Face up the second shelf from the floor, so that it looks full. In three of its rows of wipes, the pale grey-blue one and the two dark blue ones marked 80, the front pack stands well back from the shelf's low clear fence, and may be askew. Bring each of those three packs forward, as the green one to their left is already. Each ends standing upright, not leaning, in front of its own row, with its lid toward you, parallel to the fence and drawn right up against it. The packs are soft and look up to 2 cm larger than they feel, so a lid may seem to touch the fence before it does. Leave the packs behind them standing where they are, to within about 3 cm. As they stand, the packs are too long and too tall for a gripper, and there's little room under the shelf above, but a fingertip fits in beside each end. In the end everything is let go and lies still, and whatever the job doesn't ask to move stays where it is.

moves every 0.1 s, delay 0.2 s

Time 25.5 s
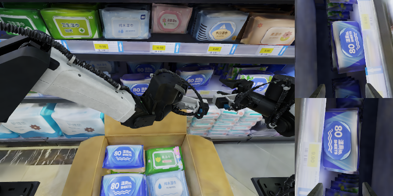C544 R575587357451520585493402520050 L539583350557524579489597478051

R526497502502508496500 L470507529501478505500
R524495504503510496500 L466504528502479504500
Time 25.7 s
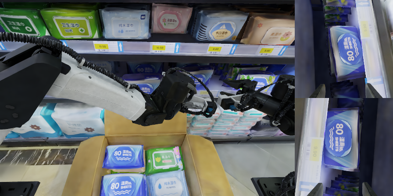C544 R576587357448521583493402520050 L542584350556526579488596476051

R526496505502512496500 L467499528503480503500
R527496507502513496500 L468496528504480501500
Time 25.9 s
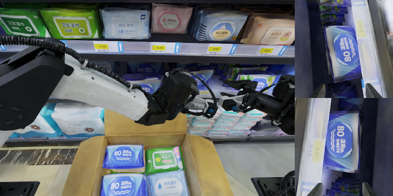C544 R576587356445521581492402520050 L541587350554530579485596474051

R528496507502514496500 L469494528505480501500
R525496507502513496500 L471494526505481501500
